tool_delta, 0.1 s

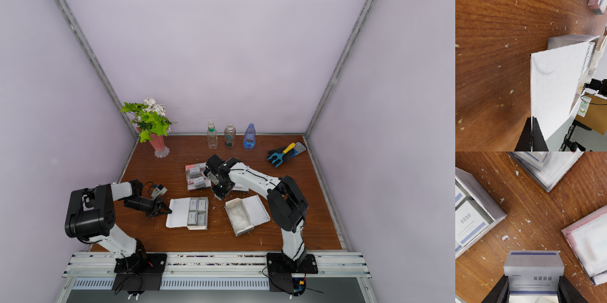R -28 793 401, -15 98 10, 62 2 79, 48. L -278 841 326, 77 64 -1, 64 -77 1, 1. Camera 889, 0 77 64, 100 0 0

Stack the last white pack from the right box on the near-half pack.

R504463489503507480480 L500500500500500500499
